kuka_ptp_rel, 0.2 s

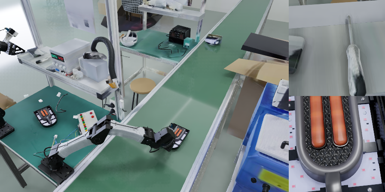R joints -52 151 126 -23 -33 -31, 470 -728 47, 78 -10 -62, -14 -99 -2, 45. L joints -4 71 112 -72 3 1, 287 253 454, 85 -10 -52, -12 -99 0, 47. Camera -316 -1040 1018, 67 43 -60, 54 -84 1

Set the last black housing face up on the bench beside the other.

R: PTP_REL {A1 0.05, A2 0.97, A3 0.59, A4 0.40, A5 0.04, A6 0.06}
R: GRIP(44.8)
L: GRIP(47.8)
